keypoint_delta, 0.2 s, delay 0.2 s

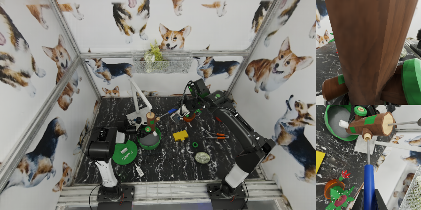R 98 571 476, -57 73 38, -58 -68 44, 15. L -53 762 468, 99 7 14, 14 -1 -99, 51. Camera 893, -1 75 66, 100 1 0

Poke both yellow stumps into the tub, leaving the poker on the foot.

R500503496492490508509510495 L500500500499501509501500491
